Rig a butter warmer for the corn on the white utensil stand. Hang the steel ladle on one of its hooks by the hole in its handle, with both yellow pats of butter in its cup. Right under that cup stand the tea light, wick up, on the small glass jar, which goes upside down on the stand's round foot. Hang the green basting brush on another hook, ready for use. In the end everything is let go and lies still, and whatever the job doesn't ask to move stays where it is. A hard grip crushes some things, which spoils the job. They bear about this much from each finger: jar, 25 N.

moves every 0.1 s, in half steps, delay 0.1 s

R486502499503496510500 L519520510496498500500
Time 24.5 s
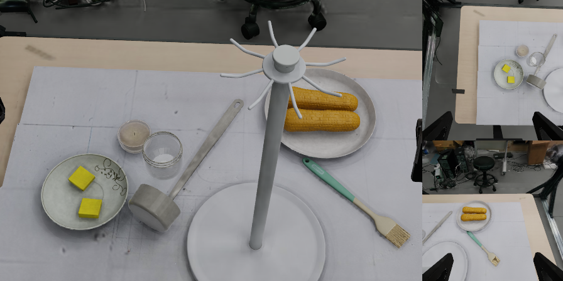C557 R570625340503553585600502495095 L433626343502587549600500496094

R472504498506490520500 L538542521492496499500
R462506497508486527500 L551556532490494499500
R455502496513484533500 L552558540494490499500
R454494498515484535500 L548556544496486500500
R452490500517482535500 L546554544498484500500
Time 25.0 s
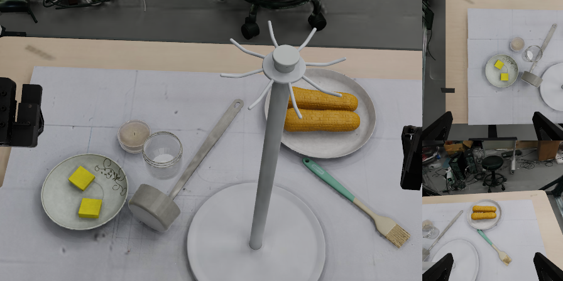C557 R564628338491551585599517501095 L443637345503591540600499494094

R452488502517482535500 L548552548498484500500
R454488502517482537500 L548554548500484500500
R456488502517482537500 L550556546500484500500
R458486502517480535495 L550558544500484502500
R460484500517480535495 L552556544500484502500
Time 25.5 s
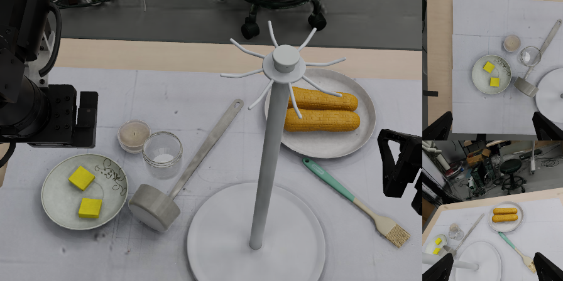C557 R557629338473541587592537511093 L455650351501594535600500499094

R462482499517480535500 L552556544500484502500
R464482497517478535500 L552558542502484500494
R466482497517478535500 L552560540502484500494
R466480497517478535500 L554560537502486502500
R467478495517476533500 L556560539502488502500
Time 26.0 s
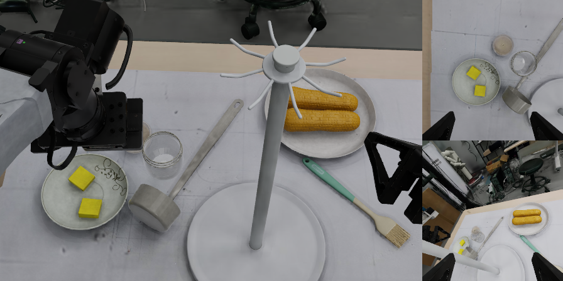C557 R552629337457528586581555522090 L466662357498595532600501504089

R469476495515476533500 L556562537502488502500
R473476494515478531500 L551558534504488502500
R477478494512482523500 L535542527504490502500
R481478494512482519500 L528534524504490502500
R485478493511484515500 L524528522504492502500
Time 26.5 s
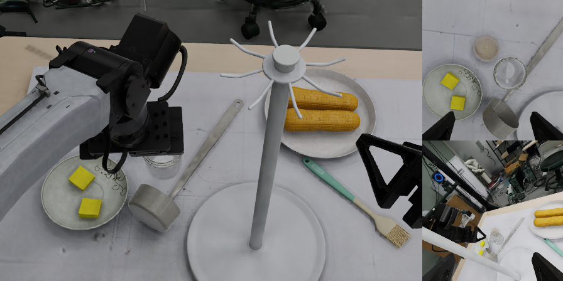C557 R548628336445515582567567533090 L476673362497595531600501507089

R487484493509486513500 L526530520504494502500
R489488493507488511500 L524526518504496502500
R491488495505488510500 L520520516504496502500
R493490495505490508500 L515518515502494502500
R494494497505492508500 L513518513
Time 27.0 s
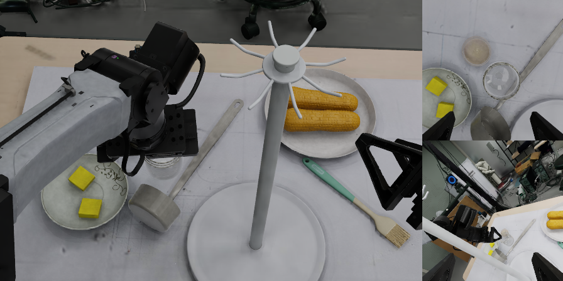C557 R547626336439508579559571538090 L480678364496595531600501509089

R494496497503492508500 L513516513
R496496496503492506500 L515510513
R496492496505492506500 L515508515
R498496498504494504500 L511504513
R498498498 L507500513
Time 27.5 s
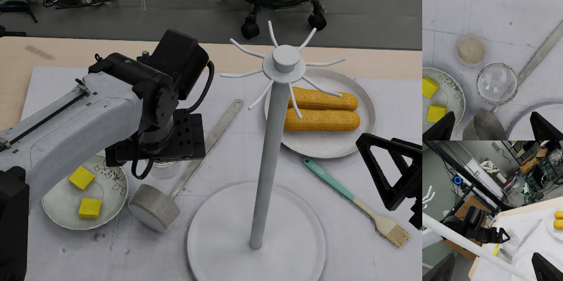C557 R546626335436505577555573541090 L482681364496595530600501510089

L505496512
L503496512
L503496512
L503496512
L503496510
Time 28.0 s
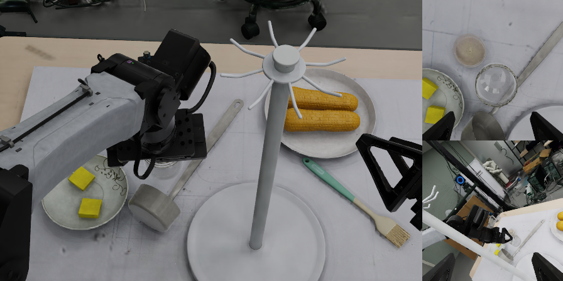C557 R546625335435504576554573543090 L482681365495595531599502511089

L503496506
hold
hold
hold
hold
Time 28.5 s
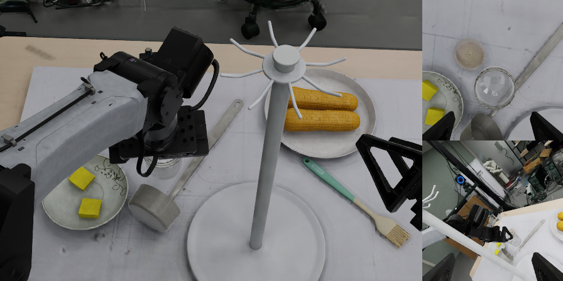C557 R546625335435504576554572543090 L482680366494595532599502511089

L506524518504500498495
L511546535506500495495
L507562536504500498495
L498568526502500500495
L491556513
L487546507498502500500
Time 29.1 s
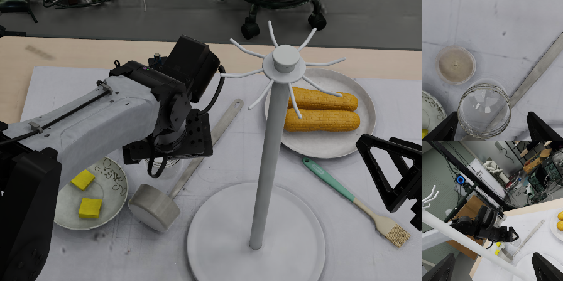C557 R546625335435504576554572543090 L485690370495594534599501511080

L484534503
L484530499494502503500
L485524493494502503495
L487520491494502503495
L487516491496502502495
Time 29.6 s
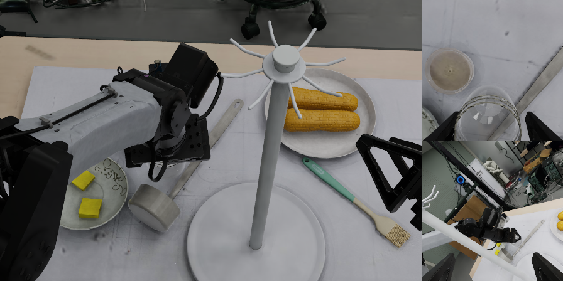C557 R546625335435504576554572543090 L485693372495594534599501511075

L487514491496502502495
L487514491494502503495
L487514489494502503495
L487512491494500503495
L489510493496500500495
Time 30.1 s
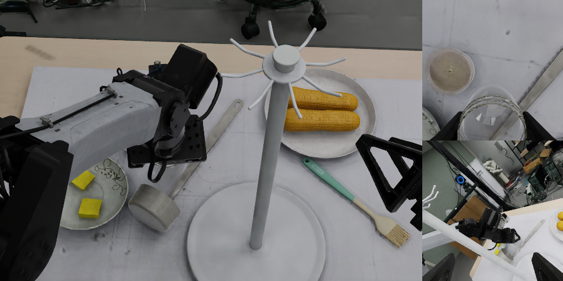C557 R546625335435504576554573543090 L484694371495594533599502511067

L496504496498500500495
L500504496498500500495
L499504494498500500495
L499504494498500500495
R493506517490498505500 L502474496500502498508
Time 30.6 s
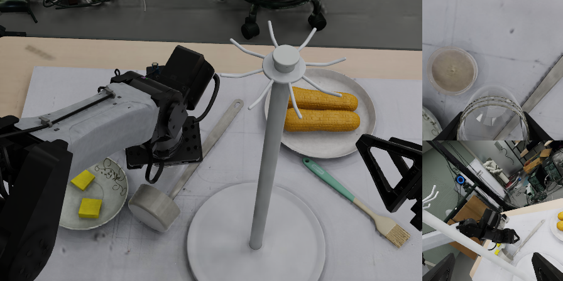C557 R546625335435504576554573543090 L483694371494594533599502511065

R489512535481496512500 L502444498500502496500
R486514545475496514500 L504422498502502496500
R479508558472494519500 L519408512515508483500
R476498564470494521500 L535400527530512471500
R472496571468494521500 L543402536539516462500
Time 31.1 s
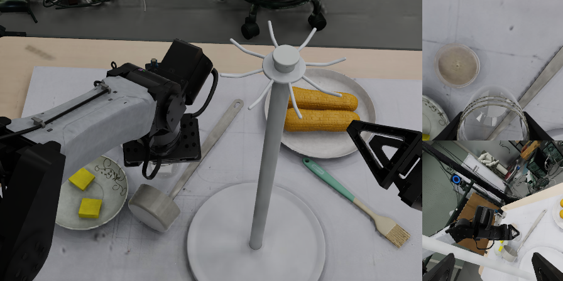C557 R544633344431512571543585528090 L484688370498594533600499508065

R473496577468494523500 L548412542542518458500
R473496579468496523500 L552418548544520456500
R471496581468496523500 L557414551548520454500
R469494581468496525500 L559406553550522451500
R467492581470496525500 L561398555554522449500
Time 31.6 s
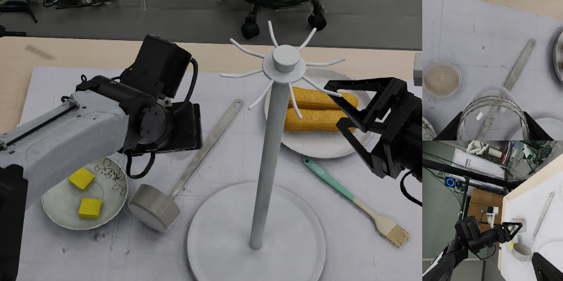C557 R538639360425519563528596504090 L489682374521585548597477497065

R465494581468494525500 L561392555556524449500
R463496584468494525500 L561390553556524449500
R463496584468494527500 L561386551558524449500
R461500582466494527500 L561382549560524449500
R459500582464494529500 L558376545560524449500
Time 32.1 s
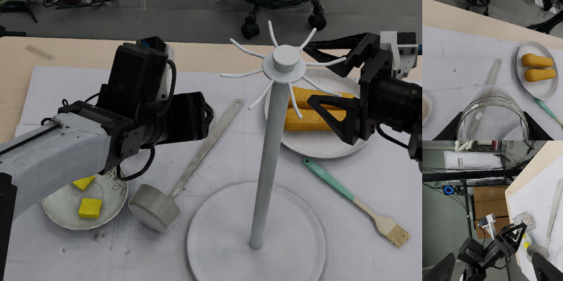C557 R533644376420523555513597478090 L495677380546566560588456481065

R457498582466492529500 L556372543560524449500
R467490555478494522500 L545386534549520460500
R476482526491494513500 L543396530547520460500
R484472505501494508500 L543406526547520460500
R486468503505494506500 L543412526548522456500
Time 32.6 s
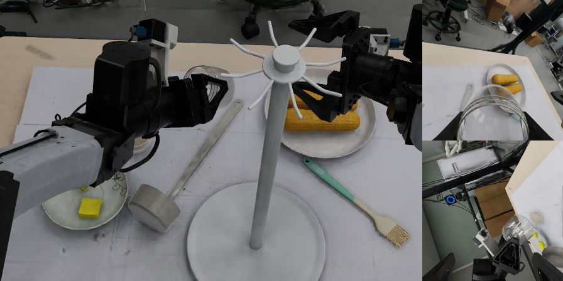C557 R529649386417523551502592461090 L502666385564539566573444461065

R486468503506494503500 L540408525548524456500
R486470503508494503500 L534408517543520462500
R486476503508494501500 L529404511543518464500
R490486501504496502500 L527404510543518466500
R496492500 L525414508539516468500
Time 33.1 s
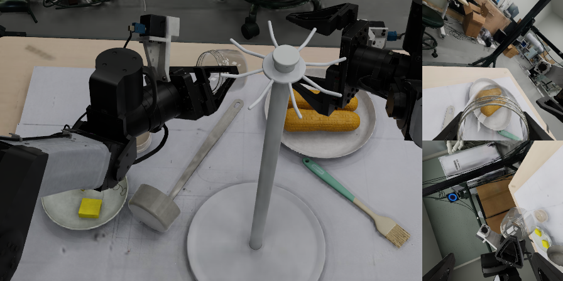C557 R528645387416521550502593463090 L507661389575515564558440446065

L521424506534514473500
L518418504534514473500
L518412504536514473500
L519412506538514473500
L519414506540514472500
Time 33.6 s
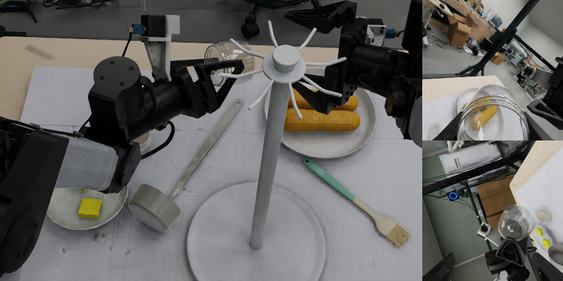C557 R527645387415520549501593464090 L509659390580500561548439437065

L514420503534512477500
L510426499529510483500
L506430495525508488500
L506436497521506490500
L506442499519504490500
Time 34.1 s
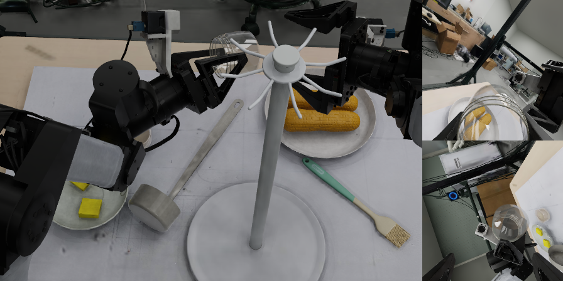C557 R527645387415520549501593464090 L510656391581491557542441431065

L506446499517504490500
L504454500515504493500
L504472498510502495500
L502488498
hold
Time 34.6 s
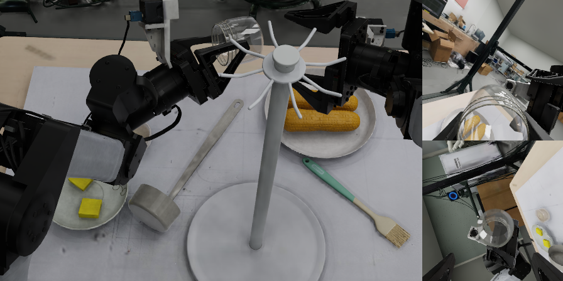C557 R527645387415520549501593464090 L511649391582483555538445426065

hold
hold
hold
R475504514504502500495
R456508526506504497495
R447512533506506497495
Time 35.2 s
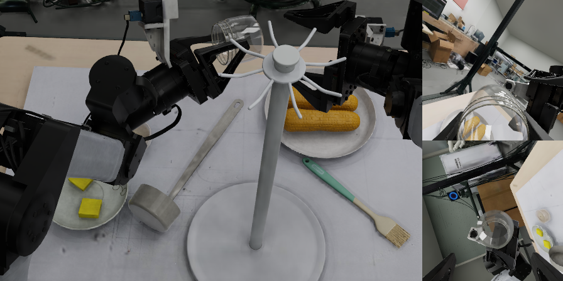C557 R525644388416520550502594466086 L511649391582483555538445426065

R451518532500506498495
R465516531498506500500
R474510528498506500500
R478510522
R485510515
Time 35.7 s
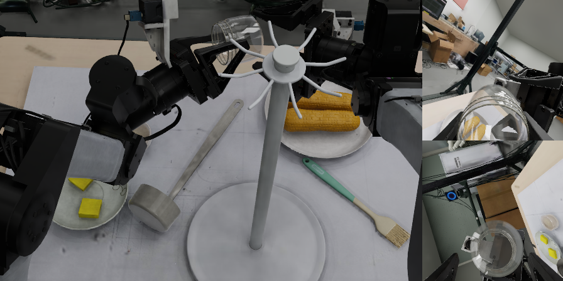C557 R516646392416520550502594466082 L511649391582483555538445426065

R487510511
R487510511496502500500
R483512512
R483512510496500502500
R485514507
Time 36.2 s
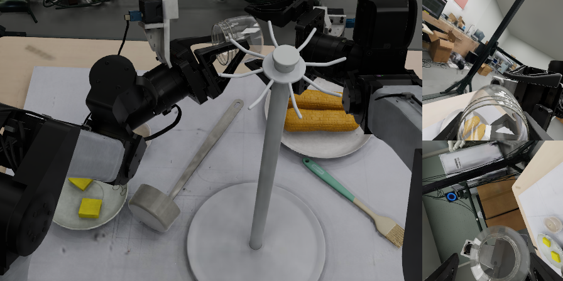C557 R514647393416520550502594466082 L511649391582483555538445426065

R485514507496498500500
R488512505496500500495
R492510505496500500495
R494510503496500500495
R496510502496500500495
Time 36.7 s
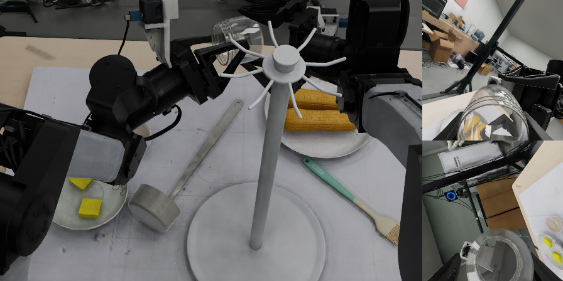C557 R512647394415520549502594465076 L511649391582483555538444426065

R496510502496500500495
R496508502498500500495
R496508502498500500495
R498506502498500500495
R498504502500502500495
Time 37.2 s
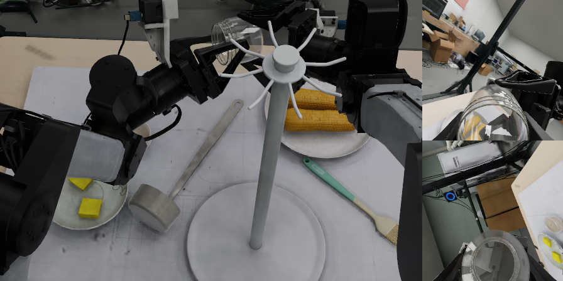C557 R512648394415520549502593464067 L511649391582483555539444426065

R500500500500502500495
R500500500500502500495
R500498500500500500495
R500498500500500500495
R500500500500500500508
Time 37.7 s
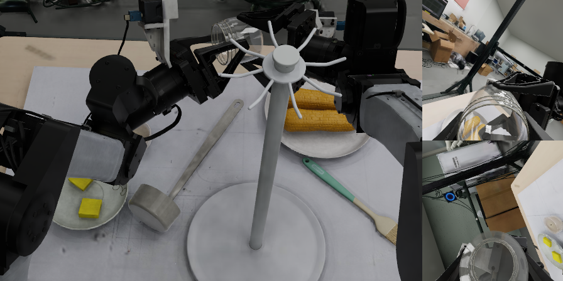C557 R512649394415521549502593464065 L511649391581483556539444426065

hold
hold
hold
L500500500500500500521
L500500500500500500521
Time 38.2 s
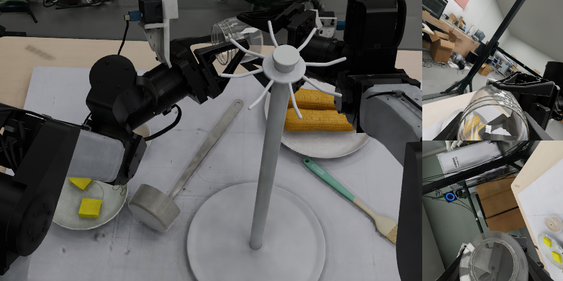C557 R512649394416521549502593464065 L511649391581483556539444426074

L500500500500500500511
hold
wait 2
L474506482
L451512466
L432512454
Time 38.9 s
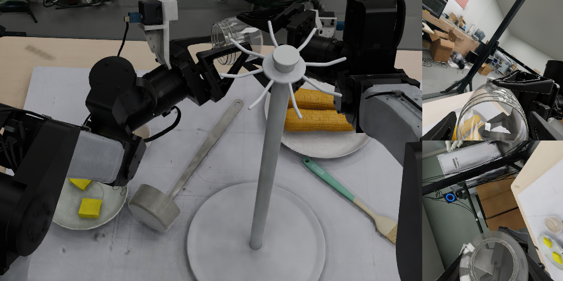C557 R512649394416521550502593464065 L509653389582486556539443428085

R520514482505506486500 L430504462505496512500
R541530466507512471500 L439498471506494522500
R539530466506510473500 L466492479508498519500
R546532456507512465500 L469516485502496528500
R558536453508514459500 L465546489495494537500
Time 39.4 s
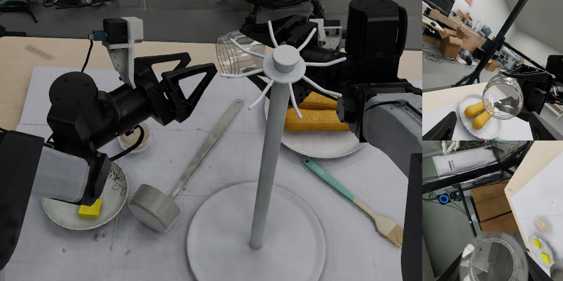C557 R515652390420527553510594467065 L498653385581492558547448428085

R552538455505512465500 L469548491493494531500
R554538449505512463500 L465546491493492535500
R557542443504510457500 L461550489491490537500
R550542447501510464500 L465544489493492533500
R553536441503508462500 L459546492493490535500
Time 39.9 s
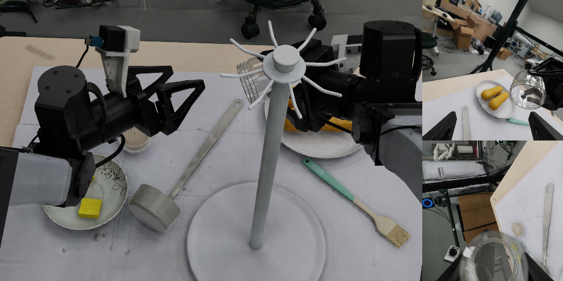C557 R523657381431541559528591470065 L491660383578511561559457432085

R554540433504508457500 L455554492491490539500
R548540435501506462500 L461550493491490533500
R548536429500506460500 L457548490491490535495
R550534425502504458500 L453552488491488539495
R546538428499504462500 L457544490493490535500
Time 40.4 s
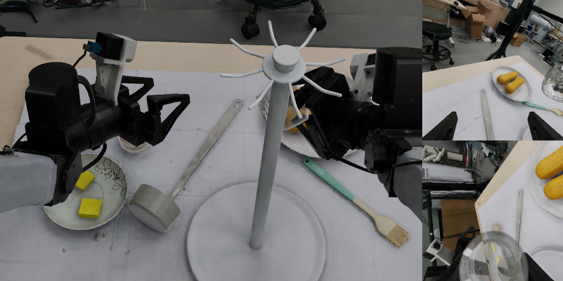C557 R530660371443551564546585474065 L485668382571528564570468436081

R545536422498504460500 L453544490491490537500
R543538418500504456500 L451550488489490539500
R539540422498504460500 L455542490491490535500
R537538416498502460500 L451536492493490537500
R534538413498502458500 L449534492493490539500
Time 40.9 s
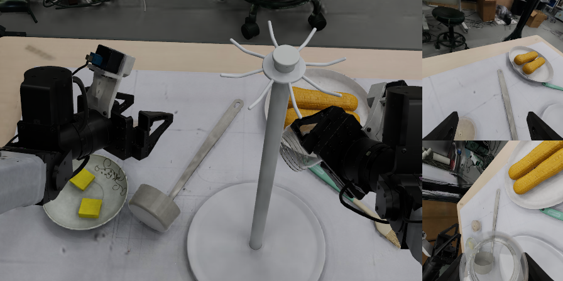C557 R536662358457559568563574476065 L478676379561546565578480441081

R529540417497500462500 L453526494495492535500
R522542412496500458500 L449524496495492537500
R522548410498500456500 L446524499495492539500
R519550416496500460500 L452518500497492534500
R516552414496500458500 L464508501498494524500
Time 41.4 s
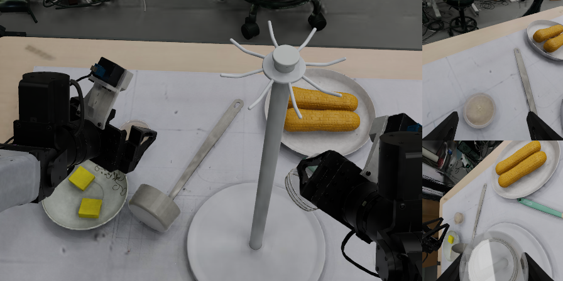C557 R537665343469563571578560482065 L470683377547561564582495444081

R512556415498500456500 L478496502501496514500
R511558421496500460500 L484488505503496508500
R505558425496500458500 L489482507504496504500
R498558430498498456500 L491482509
R499558440497500462500 L491482509
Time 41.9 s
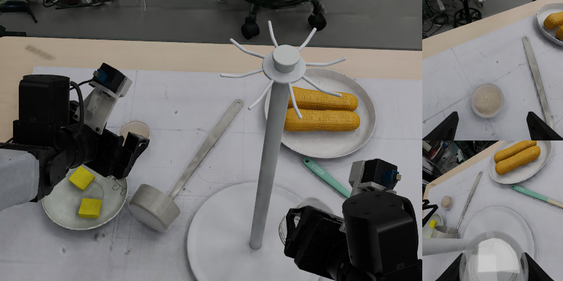C557 R531670329475564572590543493065 L468685377543564563583499444081

R497554446503500462500 L493484507
R490544455506500459500 L494490505
R495536464507502465500 L498496502
R496530478511504467500
R501526490515508469500
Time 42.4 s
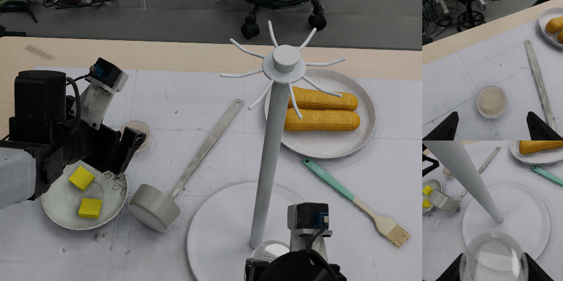C557 R522676320478566572597525506065 L467682378542563565584501445081

R489522489515502471500
R488516501518504476500
R495506512520508482500
R495500516521510488500
R495496514519508490500
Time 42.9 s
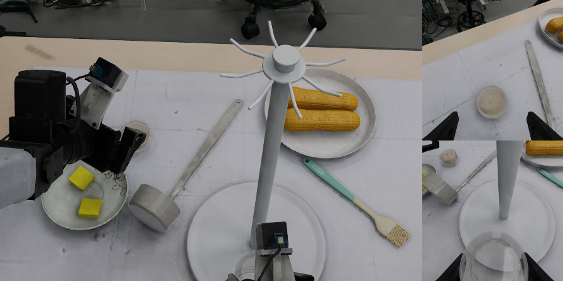C557 R515681317485565575599509513065 L467682378542563565584501445081

R497496514517508492500
R499492514515508493500
R499494512513506493500
R497492512513506493500
R497490510514506495500
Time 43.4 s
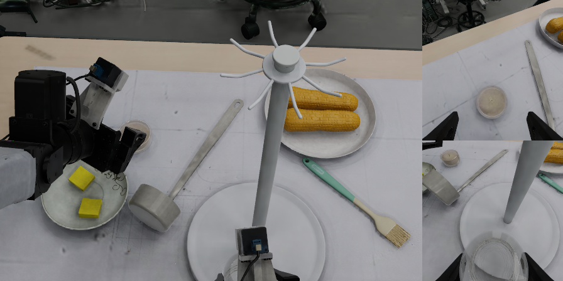C557 R512683318487562578599503513065 L467682378542563565584501445081

R501488510512506497500
R507488509510506497500
R511488509508506497500
R513490507508506497500
R515490507506506497500
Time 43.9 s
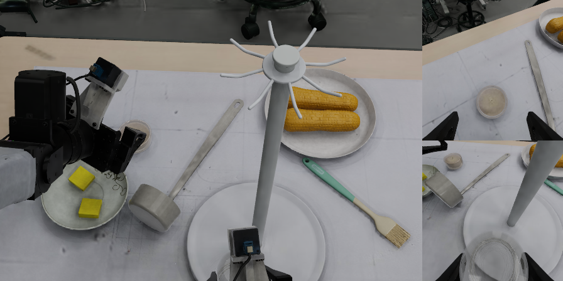C557 R510682319487560579599503514065 L467682378542563565584501445081

R515492507506506495500
R512494505506506495500
R512496503504504496500
R508498501
R506500499
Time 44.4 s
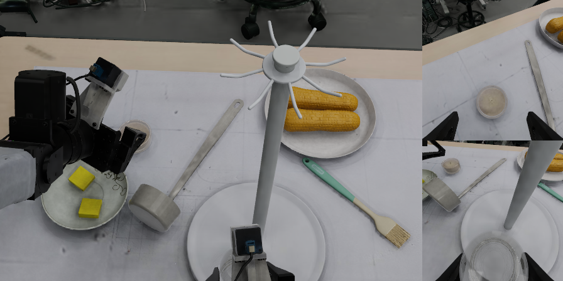C557 R512681320490557581599501511065 L467682378542563565584501445081

R504500498
hold
hold
hold
hold
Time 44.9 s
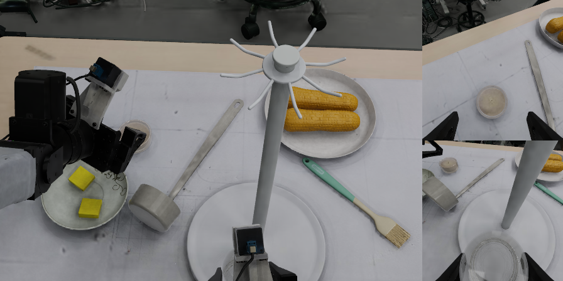C557 R512681320491558581599500511065 L467682378542563565584501445081

hold
R483504518499498508500
R469508535499496514500
R470516547501496510500 L505514516504500500495
R477522552502496504500 L509528531508500501495
R483526534502494500500 L513546537508500499495
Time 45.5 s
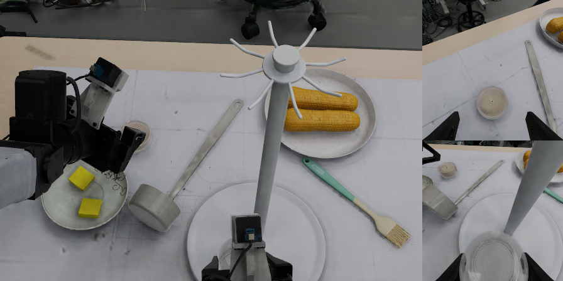C557 R511682326491557582600503508065 L467685379542563565584501445076

R485530517502492500500 L515552539506500499500
R488530503500490500500 L515546531508500499500
R496534498498492500500 L516538525508500499500
R498530498498494500500 L514528517506500499500
R500530498498494500500 L511526511
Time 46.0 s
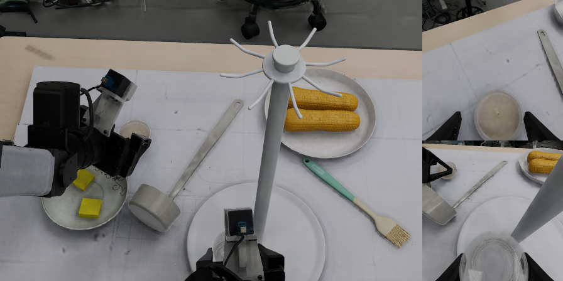C557 R509686328490556583599503510065 L469696383542563565584500445074

R502530496496494498500 L509522505
R505532493493496495500 L508520503500500500500
R505526493495496494520 L508514499500500500495
R506524495496496496520 L508508497500500500495
R506518495496496498511 L506504499500500500495
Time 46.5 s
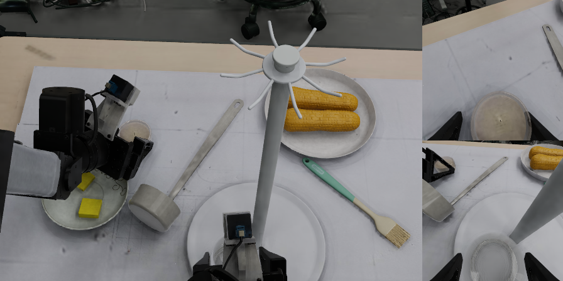C557 R509688328491556582599502510084 L469699384542563565584500445070

R506518495496496498500 L506504497500500500495
R506520495496496496500 L506504497500500500495
R506520495496496496500 L506504497500500500495
R506516495496496496500 L504504498500500500495
R502510496 L502506498500498500495
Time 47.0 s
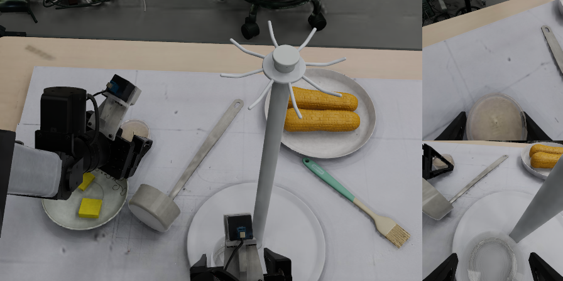C557 R510690328490557581599501511084 L470699384543563565584500445061

R500504498 L500506498500498500495
L500506496498498502495
L499506494498500502495
L497506494498500500495
L497506494498500500495
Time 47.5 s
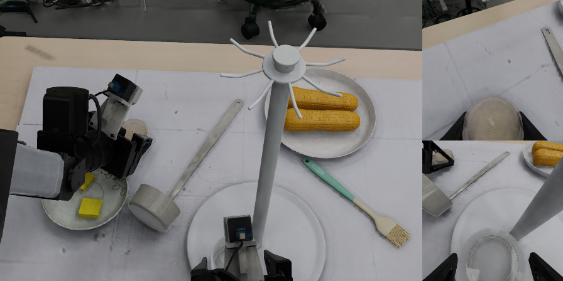C557 R510690327489558581599501512084 L470699385542562566584501446056

L497506494498500500495
R501492490 L501476490498500500508
R502484482 L505446488
R506478475 L507422485
R507472471 L522406472502504500500
